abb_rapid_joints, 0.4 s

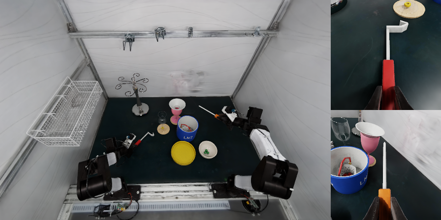R joints -18 76 55 -21 -55 -52, 363 -279 223, 66 65 -39, 75 -61 25, 18. L joints 17 79 17 8 41 42, 278 272 23, 62 -52 -60, -64 -77 1, 18. Camera -131 64 888, 64 -1 -77, -2 -100 0
T_ROB_R: MoveAbsJ [-18.5,76.5,55.2,-20.6,-55.0,-52.1], vmax, fine, tool0;
T_ROB_R: g_MoveTo 17.6;
T_ROB_L: MoveAbsJ [16.8,79.1,17.1,7.9,41.2,42.1], vmax, fine, tool0;
T_ROB_L: g_MoveTo 17.6;

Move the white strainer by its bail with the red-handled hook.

T_ROB_R: g_MoveTo 0.0;
T_ROB_L: MoveAbsJ [15.8,61.6,26.6,-17.8,40.1,43.0], vmax, fine, tool0;
T_ROB_L: g_MoveTo 0.0;
